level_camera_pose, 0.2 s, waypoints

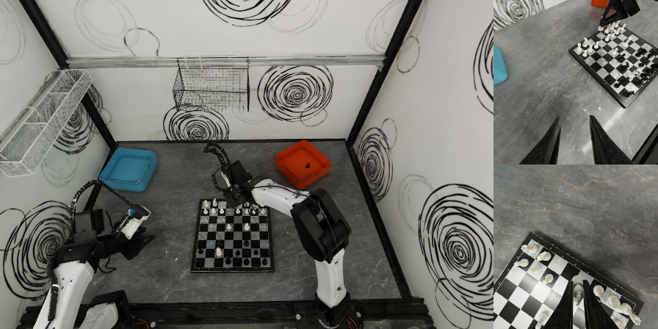R -47 817 522, -29 85 44, 85 1 53, 13. L -316 761 345, 44 70 56, 79 0 -62, 39. Camera 896, 0 77 64, 100 0 0
R488704381471585544585501553013 L421690336544570556579500438039

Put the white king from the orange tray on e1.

R486702380471582549586501551009 L422689336547567557577500436040
